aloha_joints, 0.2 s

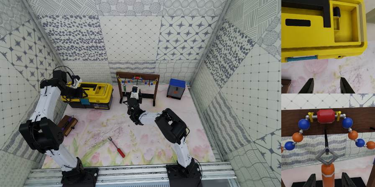R joints 43 120 72 51 55 -1, 479 -34 218, 98 -18 2, -18 -98 -2, 37. L joints 11 103 104 -67 21 10, 426 325 237, 42 -30 -85, -14 -95 27, 39. Camera -97 -28 876, 64 -4 -77, -4 -100 2
[0.191, 1.800, 1.822, -1.169, 0.370, 0.179, 0.45, 0.755, 2.096, 1.250, 0.891, 0.955, -0.010, 0.43]

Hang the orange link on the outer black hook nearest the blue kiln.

[0.272, 1.760, 1.689, -1.140, 0.379, 0.360, 0.46, 0.752, 2.115, 1.273, 0.904, 0.961, -0.010, 0.43]
